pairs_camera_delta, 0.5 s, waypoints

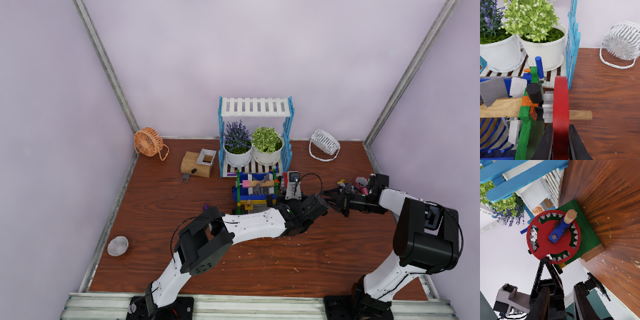R 303 133 868, -90 -10 43, 7 93 36, 25. L 172 107 862, 1 -44 90, 100 -1 -1, 15. Camera 882, 0 -63 -77

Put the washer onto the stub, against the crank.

R: position x=+0 y=+0 z=+0 grip=-1 | L: position x=-5 y=-1 z=+0 rotation rx=+0.5 ry=-1.6 rz=+0.0 grip=-15
